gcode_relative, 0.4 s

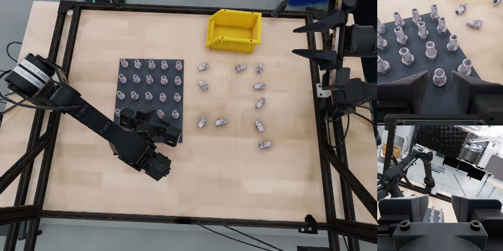R 6 -213 358, 2 100 -8, 94 1 35, 35. L -53 93 39, 78 -28 -56, -34 -94 -1, 34. Camera -296 -3 768, 28 0 -96, 4 -100 1

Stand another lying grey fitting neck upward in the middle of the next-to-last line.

T1 G91 G1 X0.0 Y0.0 Z0.0 A0.0 B0.0 C0.0 S35.2
T2 G91 G1 X-3.2 Y-12.3 Z58.2 A5.5 B3.8 C0.9 S35.2
